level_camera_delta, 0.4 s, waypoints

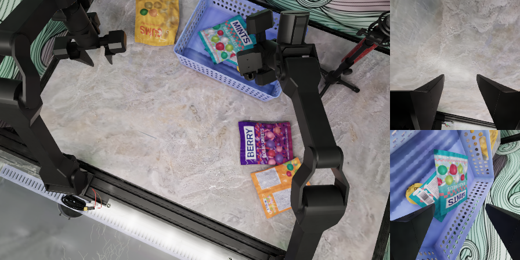R 154 647 368, -30 70 65, -27 -71 65, 79. L -277 681 329, 5 97 -22, 99 -3 10, 52. Camera 761, 0 98 18, 100 0 0

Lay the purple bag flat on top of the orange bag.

R540490430477504498501 L600510440512553495500
